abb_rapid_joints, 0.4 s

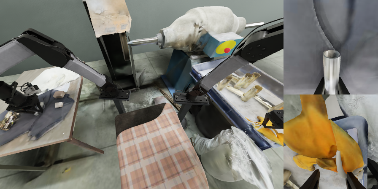R joints -123 107 82 -65 1 49, -185 -540 88, 0 1 -100, -13 99 1, 46. L joints 122 118 104 -76 1 102, -212 586 116, 1 -1 -100, 34 -94 1, 20. Camera -415 -9 559, 62 11 -78, 11 -99 -5
T_ROB_R: MoveAbsJ [-122.8,106.9,82.1,-64.9,0.9,49.3], vmax, fine, tool0;
T_ROB_R: g_MoveTo 45.5;
T_ROB_L: MoveAbsJ [122.1,118.3,104.3,-75.8,0.8,102.2], vmax, fine, tool0;
T_ROB_L: g_MoveTo 19.6;

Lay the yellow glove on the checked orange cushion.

T_ROB_R: MoveAbsJ [-122.7,108.3,81.8,-64.3,0.7,49.0], vmax, fine, tool0;
T_ROB_R: g_MoveTo 0.0;
T_ROB_L: MoveAbsJ [122.1,118.7,104.1,-75.6,0.5,102.2], vmax, fine, tool0;
T_ROB_L: g_MoveTo 38.4;
